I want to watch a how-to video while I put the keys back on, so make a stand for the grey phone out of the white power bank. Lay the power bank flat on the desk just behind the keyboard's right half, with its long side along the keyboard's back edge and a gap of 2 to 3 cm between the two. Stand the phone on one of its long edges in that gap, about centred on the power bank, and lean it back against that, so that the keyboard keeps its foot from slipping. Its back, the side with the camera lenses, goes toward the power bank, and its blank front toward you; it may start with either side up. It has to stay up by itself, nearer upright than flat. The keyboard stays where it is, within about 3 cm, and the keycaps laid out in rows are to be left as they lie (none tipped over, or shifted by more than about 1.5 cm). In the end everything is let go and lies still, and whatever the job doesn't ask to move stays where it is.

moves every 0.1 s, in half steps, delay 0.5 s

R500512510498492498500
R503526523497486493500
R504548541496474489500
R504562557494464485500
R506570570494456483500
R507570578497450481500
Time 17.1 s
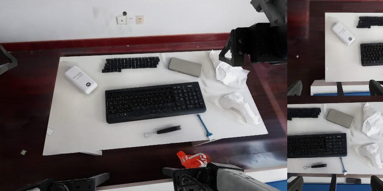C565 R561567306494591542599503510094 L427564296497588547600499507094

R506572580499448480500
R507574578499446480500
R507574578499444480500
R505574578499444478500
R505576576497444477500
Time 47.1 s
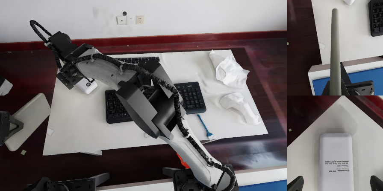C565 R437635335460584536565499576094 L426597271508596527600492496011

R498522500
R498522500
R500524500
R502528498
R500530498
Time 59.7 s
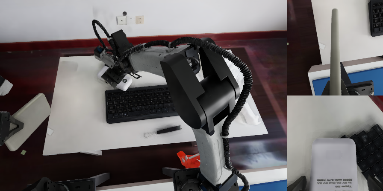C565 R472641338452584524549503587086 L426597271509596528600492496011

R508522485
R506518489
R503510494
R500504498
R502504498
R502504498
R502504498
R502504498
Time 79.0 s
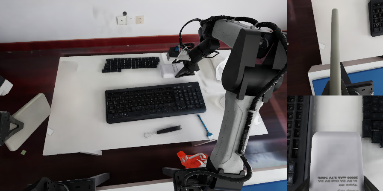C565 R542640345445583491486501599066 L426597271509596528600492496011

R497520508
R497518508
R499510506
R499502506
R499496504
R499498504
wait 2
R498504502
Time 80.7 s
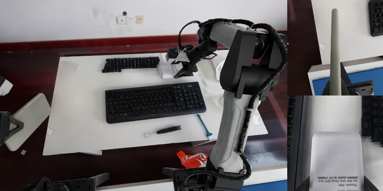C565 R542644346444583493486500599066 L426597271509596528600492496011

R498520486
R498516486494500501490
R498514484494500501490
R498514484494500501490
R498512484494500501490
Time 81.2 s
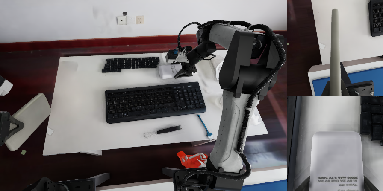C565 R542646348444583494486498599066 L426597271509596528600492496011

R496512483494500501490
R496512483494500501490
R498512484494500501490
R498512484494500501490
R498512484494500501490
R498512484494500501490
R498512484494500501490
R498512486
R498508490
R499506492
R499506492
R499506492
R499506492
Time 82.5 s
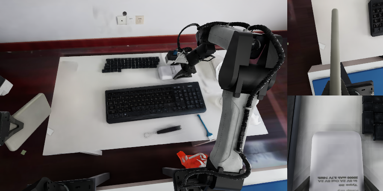C565 R542647347444582493487499599066 L426597271509596528600492496011

R499506492
R499506492
R499506492
R499506492
R499506492496500499514
R499506492496500499508
R499506492496500499506
R504504499
R508506499499500494500
R508506499499500492500
R510506500499498492500
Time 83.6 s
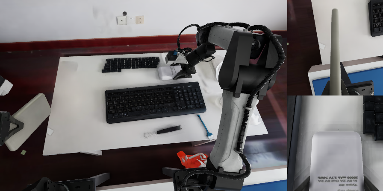C565 R541648346443582493487500599071 L426597271509596528600492496011

R510494498501498492500
R513482496501498492500
R513486496501498492500
R511490496501498492500
R511492496501498492500
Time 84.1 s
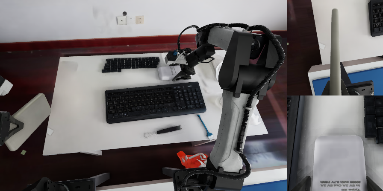C565 R540648346441580492488501599073 L426597271509596528600492496011

R511494496501498490500
R512492498501498490500
R512490498501498490500
R514490500501498490500
R514490500501498490500
R512490500501498490500
R512490500502498488500
R512490500501498490500
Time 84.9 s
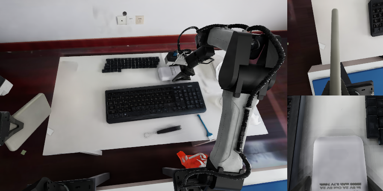C565 R540648345440579492488501599073 L426597271509596528600492496011

R514490500501498490500
R514490500501498490500
R512490500502498488500
R512490500502498488500
R514490500501498490500
R516490500501498490500
R514490500501498490500
R512490500502498488500
R512490500501498490500
R514490500501498490500
R514490500501498490500
R512490500501498490500
R512490500501498490500
R514490500502498488500
R514490500502498488500
R514490500501498490500
R514490500501498490500
R514490500501498490500
R512490500501498490508
R512490500501498490508
R512490500501498490500
R512490500502498488500
R512490500502498488500
R514490500501498490500
R516466504501498490500 L519502511502508498490
R515444510501498490500 L541504524505514495490
R515416510503498490500 L563508538507522493490
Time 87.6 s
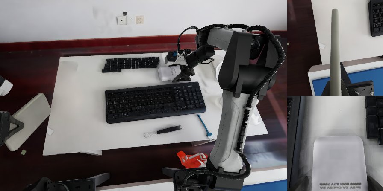C565 R540648345440579492488501599080 L426597271509596528600492496011

R516394515506498489500 L574510547510522489490
R517388507505500491500 L573512549510520487490
R533394497505508493505 L573512553510518485490
R550406487505516497505 L574514558510518485490
R567416482504522499500 L580514560512520486490
R557440482502520500500 L559510549510512487490
R554454480502522502500 L559508551512512488490
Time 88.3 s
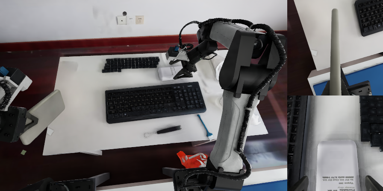C565 R540639346440579491488502599080 L437597276516595528597490479011

R552462479501522504500 L565508554512514488490
R560462479505526505500 L580510560512522486490
R553462496510522501500 L563508550512516488490
R557460498514524502500 L563504552514516486490
R556460502514524502500 L568502557516518486490
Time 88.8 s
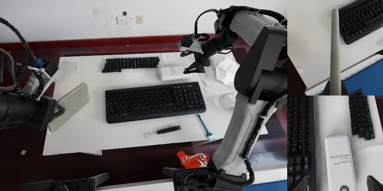C565 R550626344438578499500501600084 L450599284525593528593485466011

R563460495514528504500 L584504563515524484490
R554464502514522500500 L567502552512518486490
R557464500514522500500 L568492559516518486490
R557462498514524500500 L575482566520520485490
R564462493512528502500 L590482574523524481490
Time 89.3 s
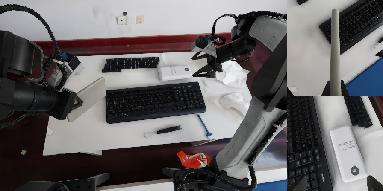C565 R558623338433574507515505599084 L462602291534590527586482453011

R557466498512522500500 L575480564521518483490
R552466502512520500505 L575478564521520483490
R547468499512518500505 L581478567521522481490
R549468495510520500500 L594480573523528479490
R545468499510518498500 L578480560521522483490
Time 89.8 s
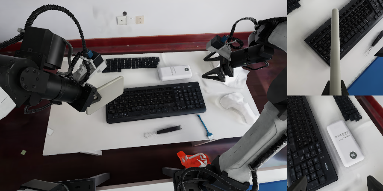C565 R567620335432571518530505595084 L473606297541589522579479442011

R542468500511516496500 L578478558521524483490
R536472501511514496500 L584476563523528481490
R536474499511514496500 L597478569523532479490
R532476501509510495500 L581480557521528481490
R528476502509508493500 L581480553521528481490
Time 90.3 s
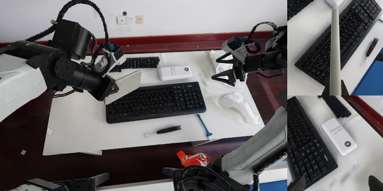C565 R577617332432567530545506589089 L487608306549585519569476431011

R524476504509506493500 L587478555521530481490
R524476504509508493500 L600480563523532479490
R524476504509506493500 L583480551521528481490
R520478503509504491500 L582480545519528481490
R516480504509502491500 L586480547519530479490
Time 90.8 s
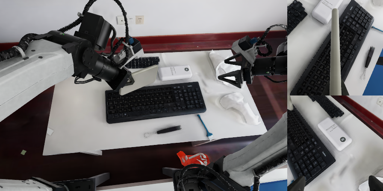C565 R581615331433565535551506586089 L498609313556581516558475422011

R513480506507502491500 L599482557519534479490
R513480506508502489500 L583484541517530480490
R513480506508502489500 L582486536515530480490
R513480506508500489500 L584486535515532480490
R513482506510500489500 L596488545515534480490
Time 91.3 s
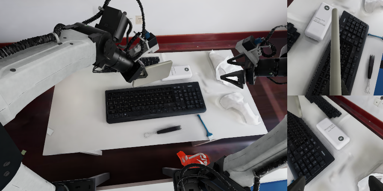C565 R583615331433564537553507584089 L511610322563577512545477414011

R513484506508500489500 L577492526511528483490
R513484506508500489500 L565512510506526487490
R513482506510500489500 L552524502502524488490
R513482506510500489500 L553530510504524488490
R513482506510500489500 L542522504501520490490
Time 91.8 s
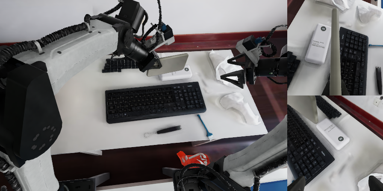C565 R583614331433564538554507584089 L525610333570571509529482406011

R513484506508500489500 L531518495501516490490
R513482506508500489500 L524512489501512490490
R512484504507500491500 L522512491501510490490
R512488504507500491500 L522518491501510490490
R512488504507500491500 L522524491501510490490
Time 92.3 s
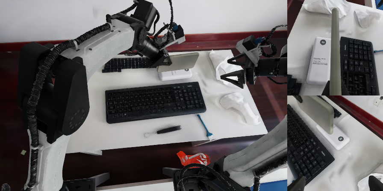C565 R583614331433564538554507584089 L533617338573568503519484403011

R512488504507500491500 L522524491501510490490
R512490504505500491500 L521528493501508490490
R512490504505500491500 L521526493503508490490
R512492504505500493500 L521526493503508490490
R512492504505500493500 L523520495503508490490
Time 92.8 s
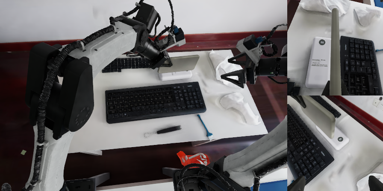C565 R583613331433564538554506584089 L534618337573568502518484403011

R512490504505500493500 L523514495503508490490
R512492504505500493500 L523512495503508490490
R512492504505500493500 L521510493501508492490
R512492504505500493500 L521510493501508492490
R512492504505500493500 L521510493501508492490
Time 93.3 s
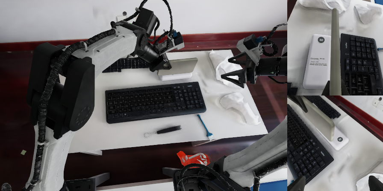C565 R583613331433564538554505584089 L534621337573568501518483403011

R512490504505500493500 L521510493501508492490
R512492504505500493500 L521508493501508492490
R510492503505500493500 L519508493501508492490
R507492505505500493500 L519506493501508492490
R508494503505500493500 L521506493501508492490
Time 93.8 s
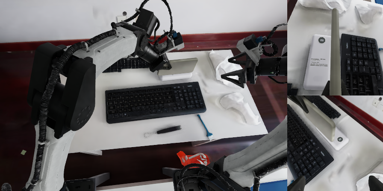C565 R583613331433564538554505584089 L534622337573568502517484403011

R506494503503500494500 L521506493501508492490
R506496501503500494500 L519506493501508492490
R504498501 L521506493501508490490
R504498501 L519504493501508490490
R504498501 L521504493501508490490
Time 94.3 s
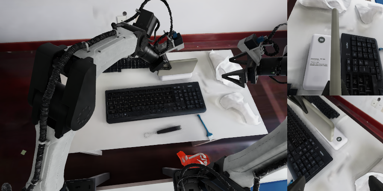C565 R584613331434564540554504584089 L534622337573568502517484403011

R504500501 L521506493501508492490
R504500501 L521506493501508492490
L519504493501508490490
L519506493501508492490
L519504493501508492490
L521504493501508490490
L521504493501508490490
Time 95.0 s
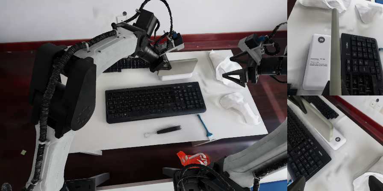C565 R584612332435564540554502584089 L534622337573568502517483403011

L519504493501508492490
L521504493503508490490
R502502498 L521504493501508490490
R500502498 L519504493501508492490
L519504493501508492490
L519504493501508492490
L524510489501508492490
L528514486501508492490
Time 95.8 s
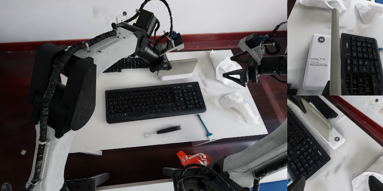C565 R584612332436565541554501584089 L534622337573568502517484403011

L526514488503506492490
L522518489501506492490
L518520490501504492490
L517516496501504492490
L515518496501504492490
L515518496501504494490
L515516494501504494490
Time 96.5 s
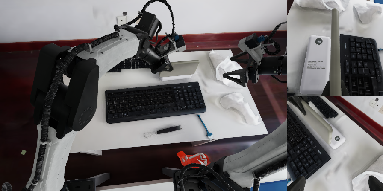C565 R585612332436565541554501584089 L536624336574568501516484403011

L515516494501504494490
L513514494499502494490
L513514494499502494490
L513512496499502494490
L513508496499502494490
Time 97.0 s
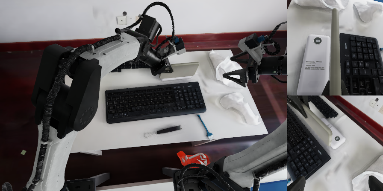C565 R585612332436565541554501584089 L536626336574567501515484402011

L513508496499502494490
L513508496499502494490
L511508494499502494490
L511510494499502496490
L511508494499502496490
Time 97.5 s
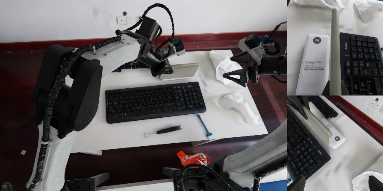C565 R585612332436565541554501584089 L537627335574567501515485402011

L513506496499502496490
L513506496499502494490
L511506496499502494490
L513506496499502496490
L511506496499502496490
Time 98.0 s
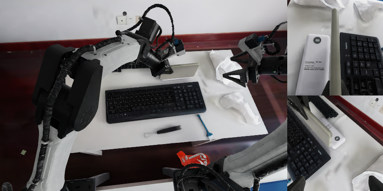C565 R585612332436565541554501584089 L537627335574567501515485402011

L511506496499502496490
L511506496499502496490
L511506496499502496490
L511506496499502496490
L511506496
L509504495
L505502497
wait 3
L502510500
L502520500
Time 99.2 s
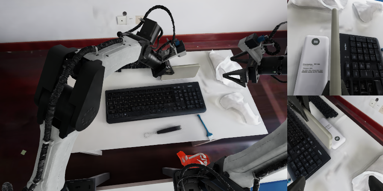C565 R585612332436565541554501584089 L538628335575566500514485402011

L502532498
L500538498
L500538498
L502522500
L504514501
